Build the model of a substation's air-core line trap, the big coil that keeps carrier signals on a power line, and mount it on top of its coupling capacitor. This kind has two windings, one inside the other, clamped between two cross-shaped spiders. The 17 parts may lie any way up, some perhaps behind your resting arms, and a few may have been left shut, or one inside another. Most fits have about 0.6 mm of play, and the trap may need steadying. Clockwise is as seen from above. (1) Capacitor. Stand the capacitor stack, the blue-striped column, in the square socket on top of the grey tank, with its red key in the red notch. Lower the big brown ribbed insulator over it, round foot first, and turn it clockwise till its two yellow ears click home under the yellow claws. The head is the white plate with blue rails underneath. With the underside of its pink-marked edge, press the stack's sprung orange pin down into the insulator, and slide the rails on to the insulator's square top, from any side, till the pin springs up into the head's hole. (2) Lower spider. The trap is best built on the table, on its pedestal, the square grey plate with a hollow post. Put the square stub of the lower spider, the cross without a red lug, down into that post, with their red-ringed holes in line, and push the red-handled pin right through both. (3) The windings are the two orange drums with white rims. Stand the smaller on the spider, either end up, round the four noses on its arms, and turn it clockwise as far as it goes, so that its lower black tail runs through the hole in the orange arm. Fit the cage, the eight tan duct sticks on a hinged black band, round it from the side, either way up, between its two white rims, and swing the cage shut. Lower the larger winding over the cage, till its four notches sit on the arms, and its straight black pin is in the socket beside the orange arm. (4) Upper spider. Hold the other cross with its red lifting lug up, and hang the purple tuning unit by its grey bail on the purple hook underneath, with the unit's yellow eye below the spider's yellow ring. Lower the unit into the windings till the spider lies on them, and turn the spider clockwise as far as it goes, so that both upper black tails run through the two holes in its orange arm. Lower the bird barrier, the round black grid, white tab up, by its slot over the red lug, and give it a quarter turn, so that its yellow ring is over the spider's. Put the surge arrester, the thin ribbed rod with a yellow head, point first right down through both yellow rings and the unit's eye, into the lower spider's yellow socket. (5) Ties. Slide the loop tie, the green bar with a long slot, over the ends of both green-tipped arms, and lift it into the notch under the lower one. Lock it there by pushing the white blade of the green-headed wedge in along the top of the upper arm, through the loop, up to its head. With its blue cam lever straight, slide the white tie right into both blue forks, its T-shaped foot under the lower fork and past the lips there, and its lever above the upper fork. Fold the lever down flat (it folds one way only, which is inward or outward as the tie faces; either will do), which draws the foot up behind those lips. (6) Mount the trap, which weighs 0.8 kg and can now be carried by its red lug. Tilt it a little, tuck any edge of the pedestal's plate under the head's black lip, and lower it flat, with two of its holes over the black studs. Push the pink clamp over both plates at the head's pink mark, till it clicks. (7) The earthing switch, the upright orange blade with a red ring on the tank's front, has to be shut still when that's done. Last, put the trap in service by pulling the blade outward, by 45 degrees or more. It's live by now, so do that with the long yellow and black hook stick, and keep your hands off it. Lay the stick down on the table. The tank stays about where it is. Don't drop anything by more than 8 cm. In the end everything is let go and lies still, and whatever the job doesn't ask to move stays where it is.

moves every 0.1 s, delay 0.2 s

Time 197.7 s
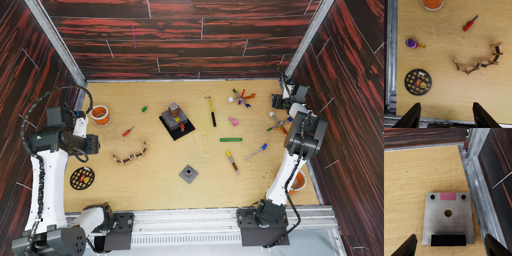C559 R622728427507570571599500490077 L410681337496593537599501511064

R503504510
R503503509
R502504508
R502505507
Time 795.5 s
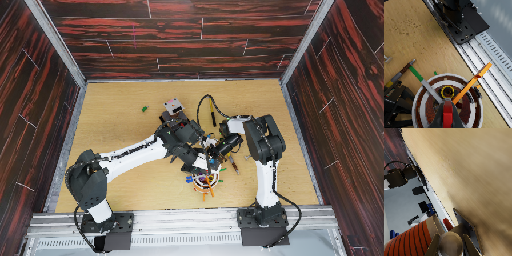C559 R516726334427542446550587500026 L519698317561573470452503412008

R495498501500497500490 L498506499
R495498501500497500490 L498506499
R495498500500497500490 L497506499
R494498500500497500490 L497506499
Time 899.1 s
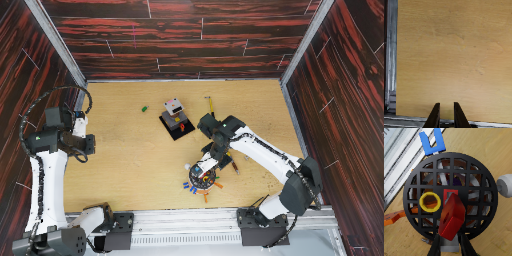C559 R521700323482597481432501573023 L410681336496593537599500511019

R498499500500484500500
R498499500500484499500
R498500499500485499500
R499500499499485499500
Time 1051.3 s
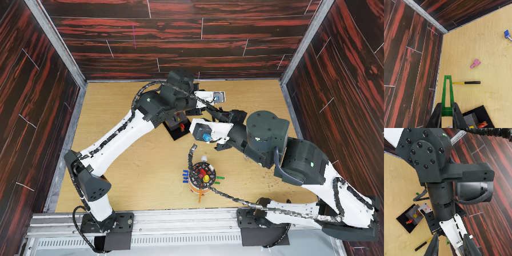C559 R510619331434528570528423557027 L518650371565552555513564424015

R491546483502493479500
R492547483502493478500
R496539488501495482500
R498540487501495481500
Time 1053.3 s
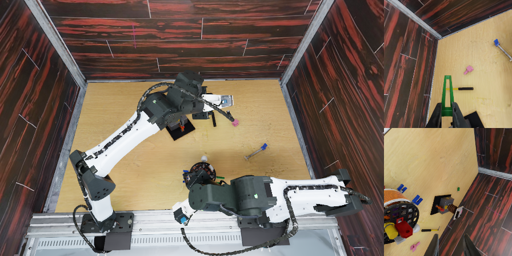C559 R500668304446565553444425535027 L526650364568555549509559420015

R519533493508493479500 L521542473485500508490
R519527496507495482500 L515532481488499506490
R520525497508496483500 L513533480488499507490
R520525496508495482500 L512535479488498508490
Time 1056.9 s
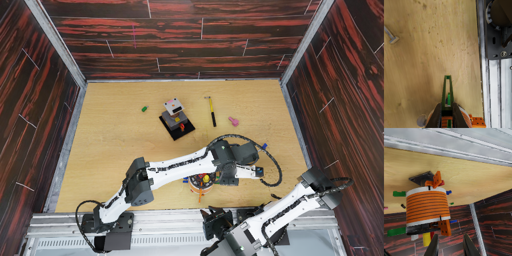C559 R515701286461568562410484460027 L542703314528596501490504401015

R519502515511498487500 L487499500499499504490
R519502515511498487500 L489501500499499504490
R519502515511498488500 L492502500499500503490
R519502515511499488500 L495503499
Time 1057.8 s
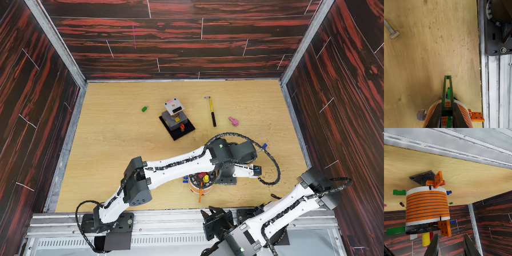C559 R516701286461567563410487458027 L539702315526597501491504400015

R518501514510499489500 L497501499
R518501514510499489500 L497501499
R518501514510499489500 L497501499
R518501514510499489500 L497501499
R517501513509499489500 L497501499
R515501511508499491500 L497501499
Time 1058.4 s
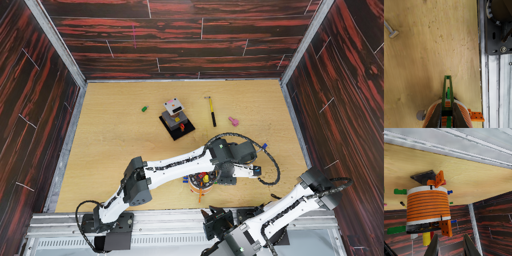C559 R516701286462567564410488458027 L539702315526597501491503400015

R511500508506499493500 L498501499
R509500506505499494500 L498501499
R508499505504500494500 L498501499
R508499505503500495500 L498501499
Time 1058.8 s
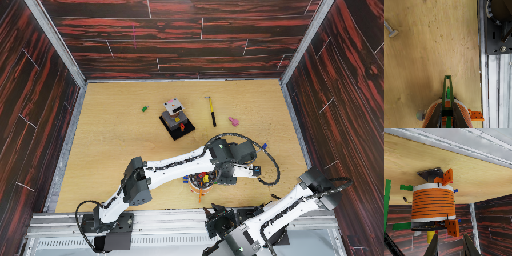C559 R518701288464565566410494457027 L539702315526597501491503400015

R508499505503500495500 L498501499
R507499504503500495500 L498501500
R507499504503500495500
R507499504503500496500 L498501498
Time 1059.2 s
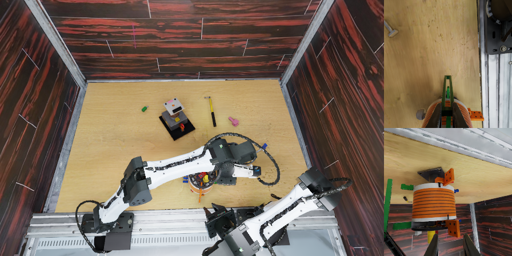C559 R518702288465565567410495457027 L539702315525597501491503400015

R507499504503500496500 L498501496
R507498504503500496500 L497501497
R507498504503500496500 L497501499
R507499504502500496500 L498501499
R507499504502500496500 L499501499
R507499504502500496500 L499500500
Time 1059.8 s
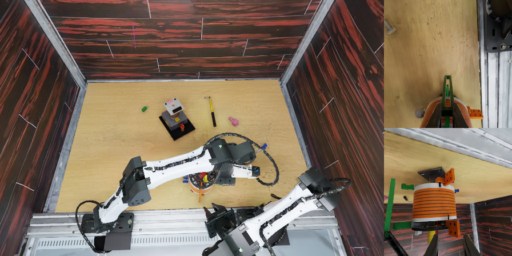C559 R518702288465565567410495457027 L538702314524597501491503400015

R507499504502500496500
R507499504502500496500
R506499503502500496500
R505499503502500497500
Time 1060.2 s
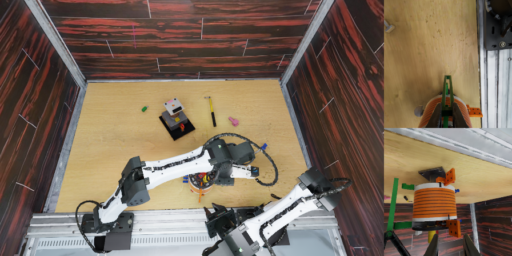C559 R519702288465565567410496457027 L537702314524597500491503400015

R503499502
hold
hold
hold
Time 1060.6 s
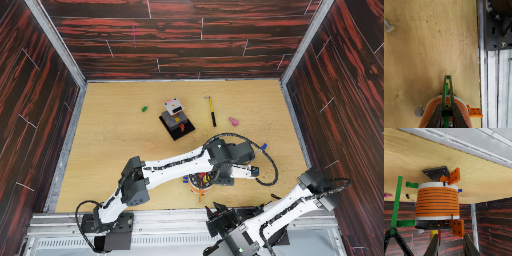C559 R520701289467565568410499457027 L537702314524597501491503400015

hold
hold
hold
hold
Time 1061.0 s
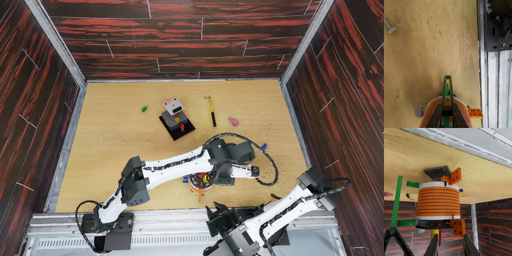C559 R520701289467565569410500457027 L537702314525597501491503400015

L498501500
L496501500
L496500500
L497498501
L497498501
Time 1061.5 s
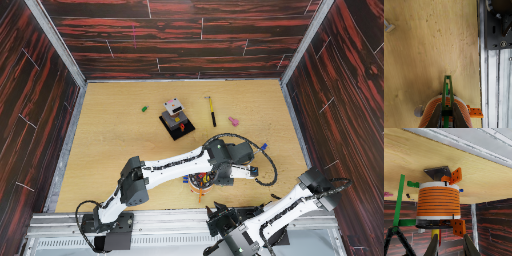C559 R520701289467565569410500457027 L536703314524597501491503400015

L496499500
L496500500
L498499500
L498499500
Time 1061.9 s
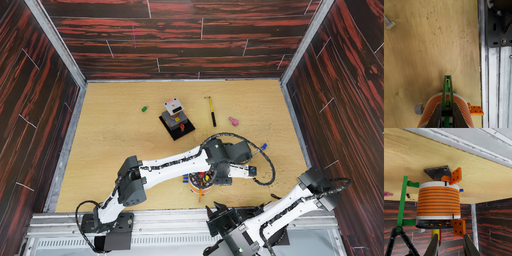C559 R520701289467565569410500457027 L535702315524597501491503400015

L498500500
L498500500
hold
hold
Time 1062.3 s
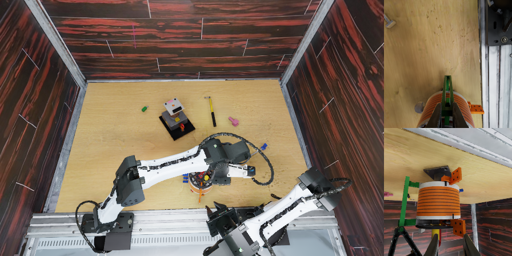C559 R520701289467565569410500457027 L534702315525597501491503400015

hold
L499500499
L498500499
L498500499
L497500499
L497500499
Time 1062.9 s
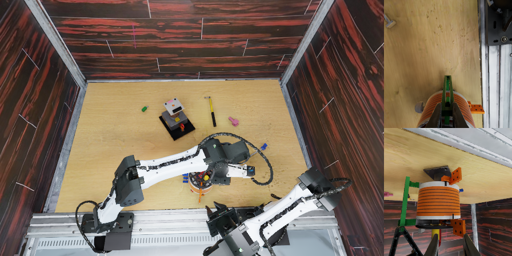C559 R520701289467565569410500457027 L534702315525597501491503400015

L497500499
L497500499
L497500499
L497501499
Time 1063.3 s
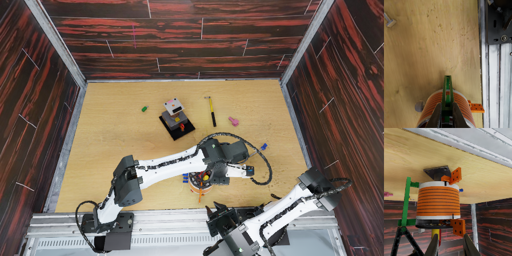C559 R520701289467565569410500457027 L533702315525597501491503400015

L497501499
L498501499
hold
hold
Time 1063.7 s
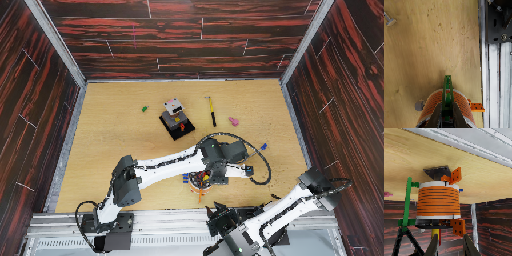C559 R520701289467565569410500457027 L533702315525597501491503400015

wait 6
L499502499
L499503499
L496504497499501503490
L493505496498501504490
L493504496498501504516
L494504496498501504516
L495504496498501503514
L498503498
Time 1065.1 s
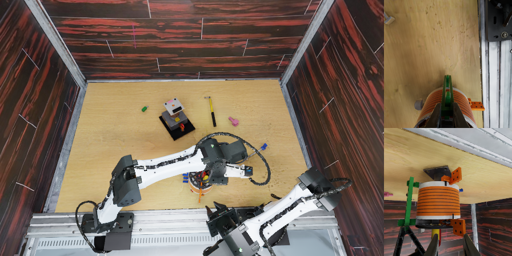C559 R520701289467565569410500457027 L532702314524597500490503400023

L500502499
L500502499
L499499499
L498495500
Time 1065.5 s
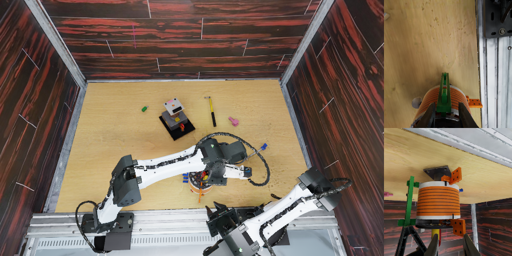C559 R520701289467565569410500457027 L531703314522597499490501401030

L497491500
L497486500
L497478501
L496471502
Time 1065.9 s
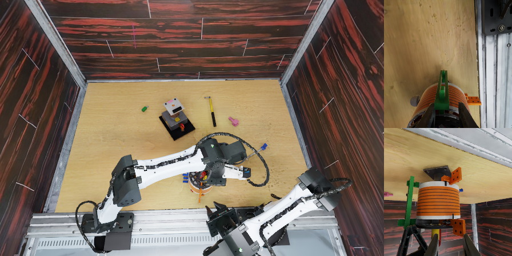C559 R520701289467565569410500457027 L529703313520598498490500401030

L497475502
L498483501
L498492500
L500495500
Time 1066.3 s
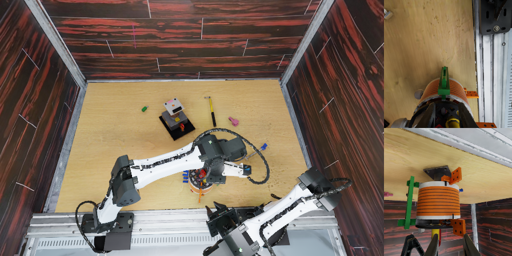C559 R520701289467565569410500457027 L529697314521598498490501401030

L502496501
L502496501
L503495501
L503495501
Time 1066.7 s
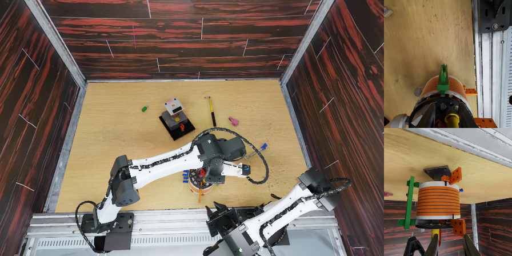C559 R520701289467565569410500457027 L528696313521598498490500401030

L503495501
L503495501
L503495501
L503496501
L503497501
L503497501
L503497501
L503497501
L503497501
L502497501
hold
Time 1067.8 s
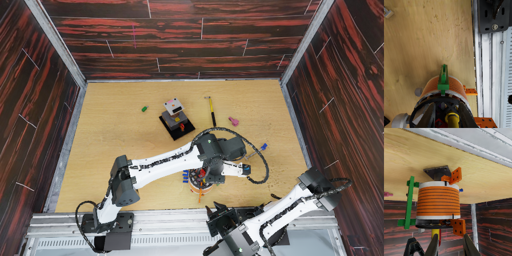C559 R520701289467565569410500457027 L528696314521598498490501401030

hold
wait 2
R498498499496501502500 L498490500500499499508
R495496497493503504500 L496478501500499498508
R493494495489504506500 L495466508501498494500
